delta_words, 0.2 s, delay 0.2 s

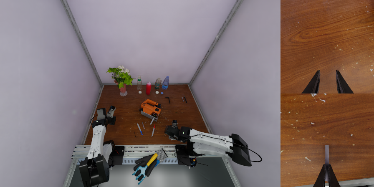R 282 843 235, 5 94 34, 100 -2 -9, 6. L -233 783 353, 15 82 56, 97 0 -25, 29. Camera 895, 1 78 63, 100 -1 0

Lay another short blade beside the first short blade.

R right 29 up 9 away 77 ccw 6 tipleft 1 close 5 L right 0 tipaway 0 open 1
